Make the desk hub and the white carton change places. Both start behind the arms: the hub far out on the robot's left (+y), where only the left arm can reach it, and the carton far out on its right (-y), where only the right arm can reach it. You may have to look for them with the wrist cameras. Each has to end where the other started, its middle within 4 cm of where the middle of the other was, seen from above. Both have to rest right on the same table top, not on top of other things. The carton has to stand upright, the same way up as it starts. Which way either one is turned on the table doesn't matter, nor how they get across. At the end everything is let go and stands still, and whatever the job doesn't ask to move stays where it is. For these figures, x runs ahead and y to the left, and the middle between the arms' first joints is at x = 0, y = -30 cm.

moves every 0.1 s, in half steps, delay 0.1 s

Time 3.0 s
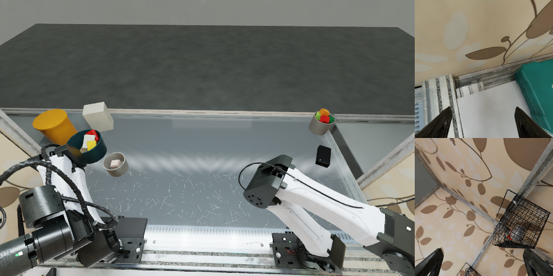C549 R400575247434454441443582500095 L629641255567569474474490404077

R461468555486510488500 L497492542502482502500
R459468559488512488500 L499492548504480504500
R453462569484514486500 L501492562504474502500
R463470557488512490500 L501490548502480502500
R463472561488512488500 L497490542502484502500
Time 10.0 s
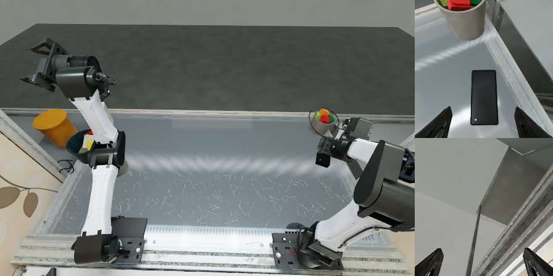C549 R370573384400501507494542409095 L628660372528576559590501456077

R513540560478504496500 L508570514
R513542558478504496500 L506570510
R513540554478504496500 L504564506
R513540548478504496500 L502548504
R513540544480504496500 L502538502
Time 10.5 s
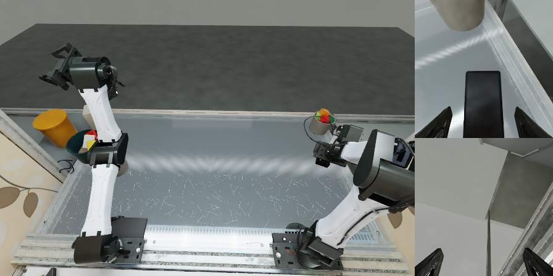C549 R373582397401505510492525404095 L629672375528576558590501456077

R515542540480506496500 L500532500
R515546538480506494500 L498530496
R515550536478508494500 L496528492
R515550532478508494500 L496524490
R514552526480508494500 L494522490
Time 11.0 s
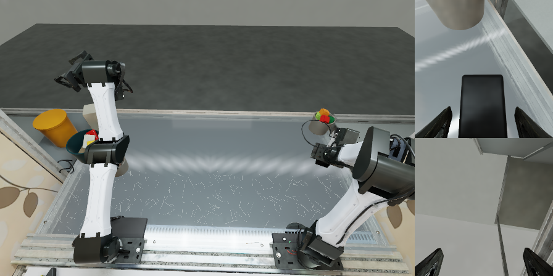C549 R376592405401510513489512401095 L630675377529575560590501456076

R516558524476508492500 L494520488
R514560518474510490500 L494518486
R514558512474510490500 L494518486
R510556504476510490500 L492518484496500502460
R508562500474508488500 L492520484496500502460
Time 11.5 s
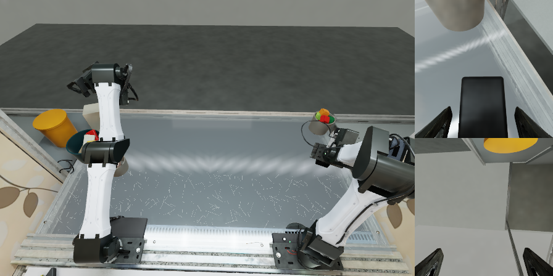C549 R378604410403517516484498401095 L630675377529574560590501456058

R506568508480508490500 L494516486496500502477
R504570518490506490500 L494516488494500502486
R503572536502504494500 L494516486494500504486
R501574550512504496500 L494516486494500504486
R501570546508502498500 L494516486494500504490
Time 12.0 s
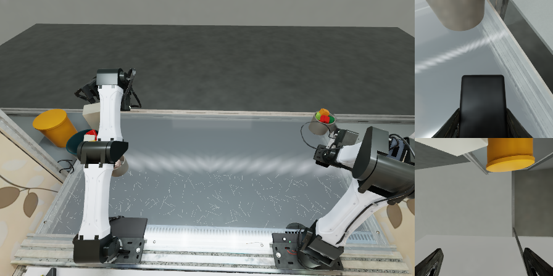C549 R379612412404522518480497402095 L630675377530573561590501456049

R501590548504502500500 L494504486494500504490
R499596548504502500500 L496496486492500504490
R499590546504502500500 L496490486492500504490
R499576536 L496490488492500504490
R498572528496500500500 L496478490494500502490
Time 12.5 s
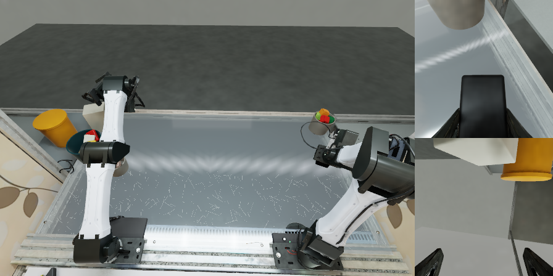C549 R379620419404520521480507402095 L630676376529574560590501456049

R498568522492500500500 L498468492
R498564520492500500500 L498462492
R498558516494500500500 L500458498
R498550514 L504452504
R498548514 L506446510504498498490
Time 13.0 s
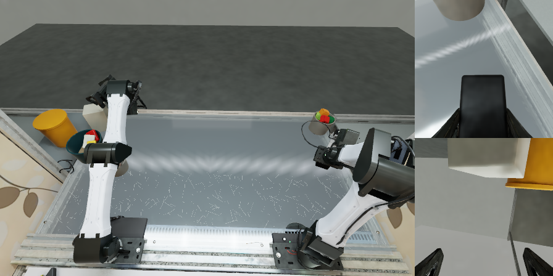C549 R379624422404519522480509402095 L628675373527578556590501456049

R498554514494500500500 L508442514506498496490
R498558514492500500500 L510438516510498496490
R498554512492500500500 L512440520512498494490
R498552510490500500500 L512440522514500494490
R498552508490500500500 L512442526514500494490
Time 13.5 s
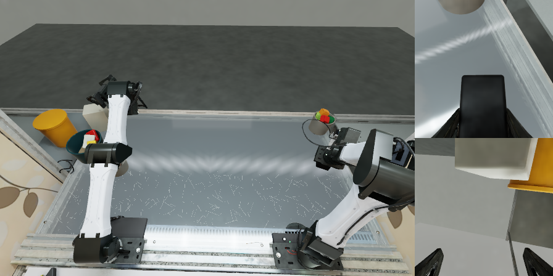C549 R379625423404519522480511403095 L627674372526580554590500457049

R498552508488500500500 L514442526514500494490
R498550508488500500500 L516442528516500494490
R498552506488500500500 L516442528516500494490
R498544506488500500500 L512450526514500494490
R498524502492500500500 L506468516510500496490
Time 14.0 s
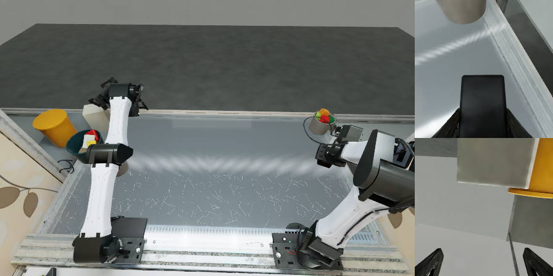C549 R379630424404520521480509402095 L629668374527577558590500457049

R498508500 L502490506
R498496498
R498492496
R500494498
R500496498
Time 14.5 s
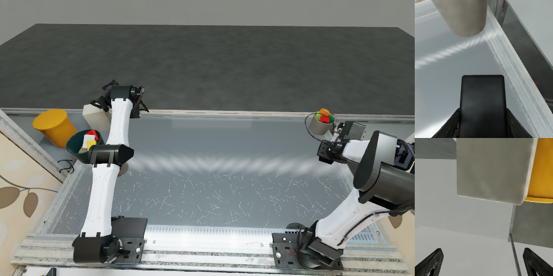C549 R379632424404520521480507402095 L629667375528576559590500457049

R500496498
hold
L498504498
L498504498
L498506498
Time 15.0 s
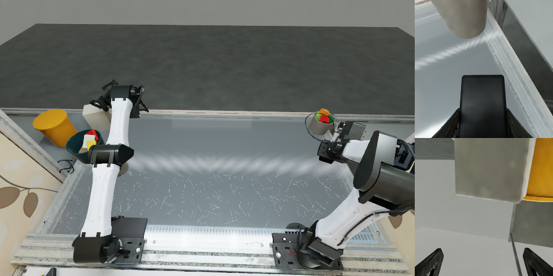C549 R379631424404520521480507402095 L629667376528575559590500457049

L500506496
L500506496
L498506496
L498506498
L498506496
L500506496
L500504498
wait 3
R496516500500500498500 L480496500498484500490
R494528500498500496500 L460490499494468500490
R492558502498500492500 L442488495492454500490
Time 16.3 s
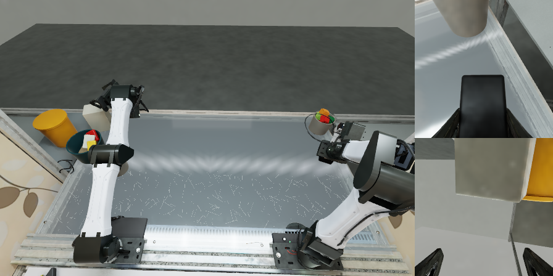C549 R379632424404520521480506402095 L628667375525576560592501460049

R492582502498502488500 L434482491492446500490
R492600504494502486500 L428476491494442498490
R490608502494500484500 L422480489494438498490
R490594500496500486500 L420484485494438500490
R490576498498498488500 L420488483494438500490
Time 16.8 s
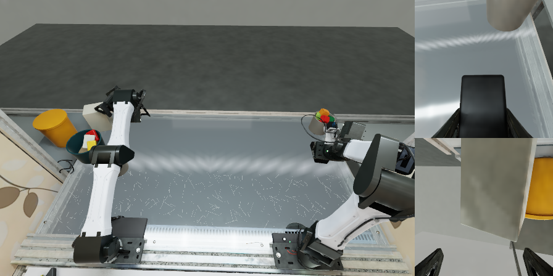C549 R379645425406527522479506402095 L617665374506579561599500490049

R492554496498498490500 L418488481494438500490
R492550496498498492500 L418488479494436500490
R488550496496498492500 L418486477496436500490
R484548496496498494500 L420482477498436502490
R478542498 L420478479500436502490
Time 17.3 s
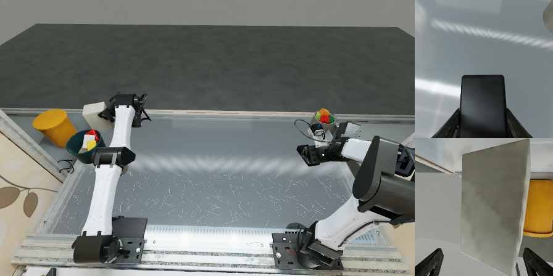C549 R379652425407531522479506402095 L604667370485582556597501524049

R472538500 L420478479502436502490
R468530505 L420478477502436504490
R466526507 L420478473502436504490
R464518509502500500500 L420478471502436506490
R466512511502502502500 L419482467502436506490
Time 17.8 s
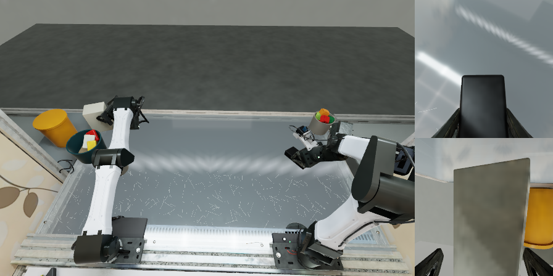C549 R374656425408532520480505402095 L591666367467582547583501556049

R468510511 L419486463502438508490
R472508508502502502500 L419488459500438510490
R476490510508500502500 L421490459500438510490
R478490506506500502500 L421492457498438512490
R484492506 L423496455498438512490
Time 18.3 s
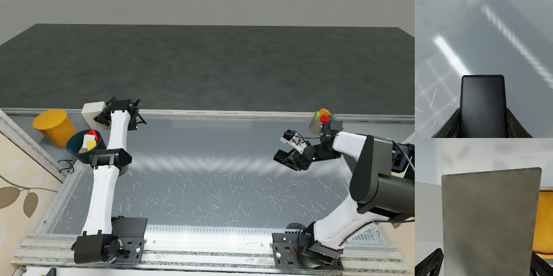C549 R370657426407531521480505402095 L579665363452581534558500581049

R488496504 L425498451496438514490
R490498504 L427496449496440514490
R492500504 L429496449496440514490
R492500502504500500460 L433496449496440516490
R492500502504500500460 L435498447494440516490
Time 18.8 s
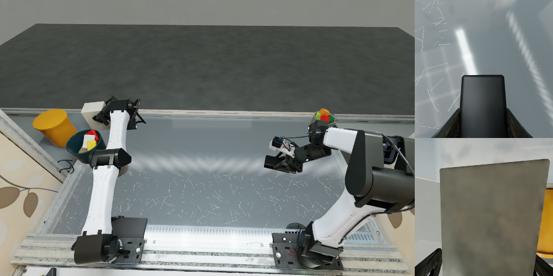C549 R369657426407530521479505402081 L568666357442580517526499597049

R492502502502500500471 L441500449494440516490
R494504500502500498474 L445500447494442516490
R494504498500500498474 L457510453494450514490
R496504498500500498474 L467520457494458512490
R498490498500500500490 L475528464492472510490
